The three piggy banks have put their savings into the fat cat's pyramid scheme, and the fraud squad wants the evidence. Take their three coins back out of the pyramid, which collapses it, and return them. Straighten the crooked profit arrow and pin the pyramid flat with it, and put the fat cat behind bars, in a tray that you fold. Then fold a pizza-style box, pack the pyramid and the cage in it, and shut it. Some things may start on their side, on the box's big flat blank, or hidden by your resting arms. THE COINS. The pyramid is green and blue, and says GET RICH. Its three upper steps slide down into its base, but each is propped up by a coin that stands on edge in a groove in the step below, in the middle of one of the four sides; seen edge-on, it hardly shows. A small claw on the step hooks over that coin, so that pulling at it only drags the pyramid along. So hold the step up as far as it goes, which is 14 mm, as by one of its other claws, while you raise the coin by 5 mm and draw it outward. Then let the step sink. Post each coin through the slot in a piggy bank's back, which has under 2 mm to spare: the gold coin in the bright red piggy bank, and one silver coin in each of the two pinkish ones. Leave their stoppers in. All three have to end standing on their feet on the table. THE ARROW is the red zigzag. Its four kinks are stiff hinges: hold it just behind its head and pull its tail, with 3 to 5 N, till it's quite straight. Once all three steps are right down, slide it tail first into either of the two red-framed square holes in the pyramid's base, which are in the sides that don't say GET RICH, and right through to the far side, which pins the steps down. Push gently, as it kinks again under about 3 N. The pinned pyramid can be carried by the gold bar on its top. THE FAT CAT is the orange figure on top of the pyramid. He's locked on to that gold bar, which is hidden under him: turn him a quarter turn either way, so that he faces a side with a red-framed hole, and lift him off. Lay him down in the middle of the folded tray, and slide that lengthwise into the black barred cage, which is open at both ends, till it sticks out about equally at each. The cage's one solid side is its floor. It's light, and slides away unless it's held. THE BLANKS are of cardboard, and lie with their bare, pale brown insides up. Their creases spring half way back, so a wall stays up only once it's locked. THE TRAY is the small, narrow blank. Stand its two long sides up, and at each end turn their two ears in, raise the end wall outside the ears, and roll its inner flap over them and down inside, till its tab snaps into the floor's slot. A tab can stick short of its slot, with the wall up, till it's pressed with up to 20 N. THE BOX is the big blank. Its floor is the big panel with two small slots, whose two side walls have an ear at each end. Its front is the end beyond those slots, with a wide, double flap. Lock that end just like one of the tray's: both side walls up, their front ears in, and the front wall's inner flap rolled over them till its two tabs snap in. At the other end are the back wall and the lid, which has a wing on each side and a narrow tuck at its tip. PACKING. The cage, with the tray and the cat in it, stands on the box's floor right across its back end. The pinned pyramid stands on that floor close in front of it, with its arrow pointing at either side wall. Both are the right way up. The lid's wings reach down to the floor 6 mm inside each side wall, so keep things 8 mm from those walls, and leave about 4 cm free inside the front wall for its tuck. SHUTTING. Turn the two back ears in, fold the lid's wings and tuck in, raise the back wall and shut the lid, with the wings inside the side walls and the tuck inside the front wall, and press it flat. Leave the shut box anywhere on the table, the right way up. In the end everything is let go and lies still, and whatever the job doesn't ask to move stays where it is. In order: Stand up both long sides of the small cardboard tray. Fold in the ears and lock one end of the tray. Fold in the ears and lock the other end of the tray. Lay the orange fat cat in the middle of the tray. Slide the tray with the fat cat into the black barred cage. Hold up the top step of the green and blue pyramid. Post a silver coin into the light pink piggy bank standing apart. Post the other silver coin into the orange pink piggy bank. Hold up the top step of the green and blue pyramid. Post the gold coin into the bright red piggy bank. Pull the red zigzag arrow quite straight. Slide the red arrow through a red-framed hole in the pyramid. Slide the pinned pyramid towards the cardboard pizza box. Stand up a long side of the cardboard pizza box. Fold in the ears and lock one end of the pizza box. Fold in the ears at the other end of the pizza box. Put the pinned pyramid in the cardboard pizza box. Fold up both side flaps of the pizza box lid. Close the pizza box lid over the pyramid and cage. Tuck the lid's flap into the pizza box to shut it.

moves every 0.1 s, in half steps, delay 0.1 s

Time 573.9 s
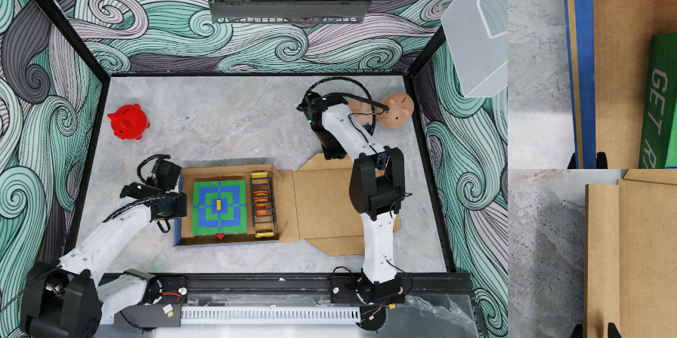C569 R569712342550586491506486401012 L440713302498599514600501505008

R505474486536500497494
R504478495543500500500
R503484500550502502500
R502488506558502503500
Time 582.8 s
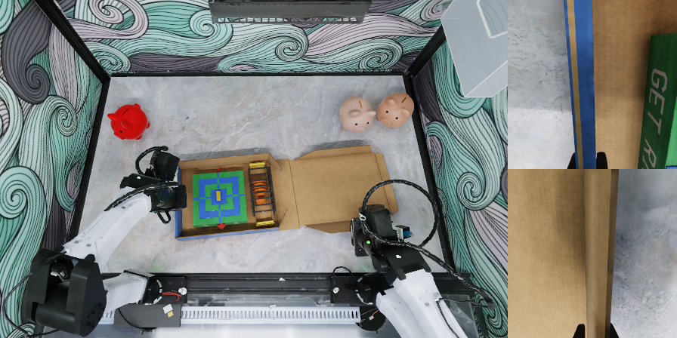C569 R572712287506594533508533406009 L439713307499599514600500509008

R493488543424498493500
R493492533431498496500
R495492526436498496500
R496494521439500497500
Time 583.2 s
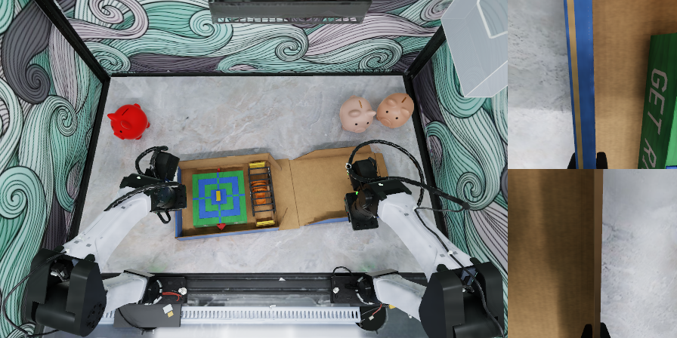C569 R572713294510599491509490401003 L439713307499599514600500510008

R496494521439500497500
R497494515459500499500
R498490507479500499500
R499484498512502503511
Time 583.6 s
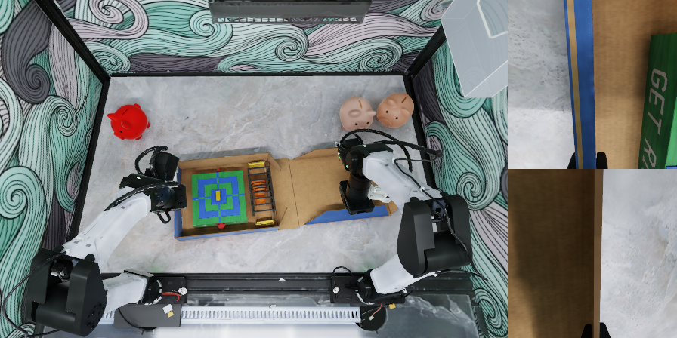C569 R571713297512593466509465407003 L439713307498599514600500510008

R500480497534502501511
R503476490545502503519
R504474489547502502513
R505460496534502499507
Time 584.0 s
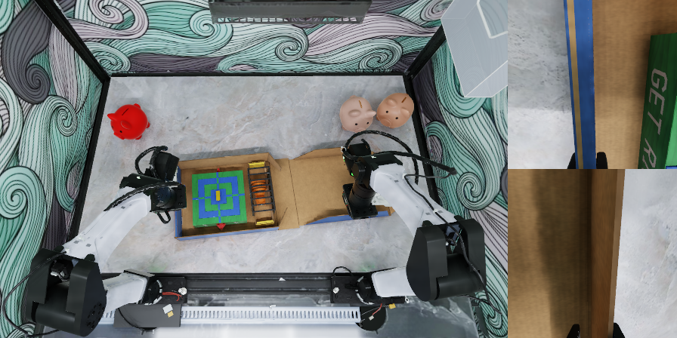C569 R572710294509598485510484402026 L439713307498599514600500510008

R504442499520502497500
R509426505518496496500
R515414503519492495500
R526432510522480493500 L490496497
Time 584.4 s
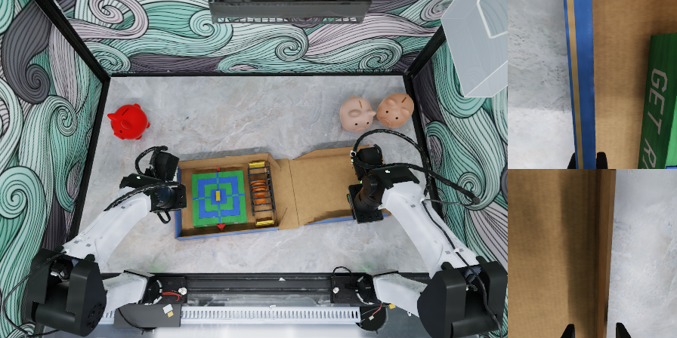C569 R571703296507600497510497401026 L439713307498599514600500510008

R534454514524472492500 L482490496504500499492
R540478522524464489500 L471492495
R541490529527460489500 L464494493
R539496533531456488500 L469496496
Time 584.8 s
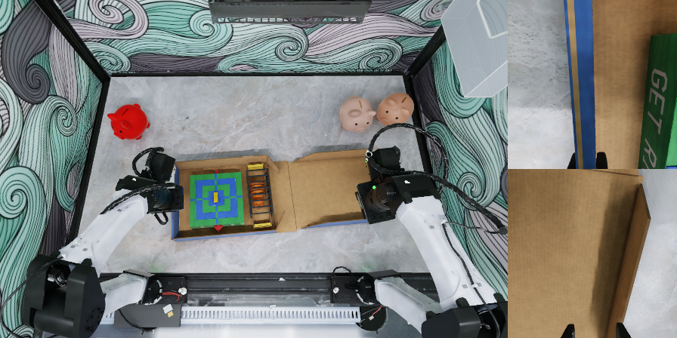C569 R575696298508599512522510403026 L436712306498599515600501508009

R536494540534454489500 L480496500
R536492546535452490500 L490498503
R532488548535452490500 L495498504502494496492
R529488553538450490500 L499502506500494497492
